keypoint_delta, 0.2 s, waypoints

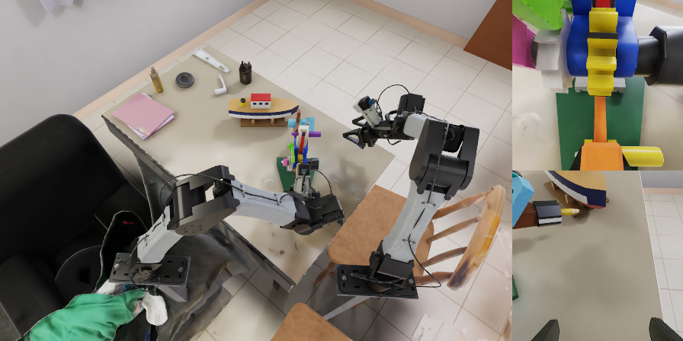R 311 771 640, -69 54 49, 58 1 81, 70. L 124 797 436, 5 51 86, 100 -1 -4, 18. Camera 857, 0 85 53, 100 1 0

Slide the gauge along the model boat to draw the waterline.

R500500500497500496502500503 L495502508472495506507494502
